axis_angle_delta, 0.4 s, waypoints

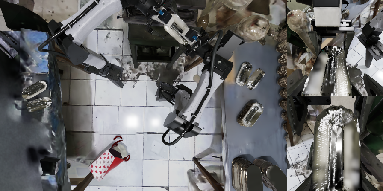R 218 -121 278, 48 79 -38, 85 -31 42, 66. L 212 -49 321, -7 -86 -50, -86 31 -41, 91. Camera -122 -42 860, 7 0 -100, 34 -94 3

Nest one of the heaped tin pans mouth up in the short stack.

right position: -1.7 -9.3 -5.1; rotation: -0.55 0.55 -0.63 19.2; gripper: 2.6
left position: 0.7 11.4 1.4; rotation: 0.17 0.33 0.93 21.3; gripper: 9.2
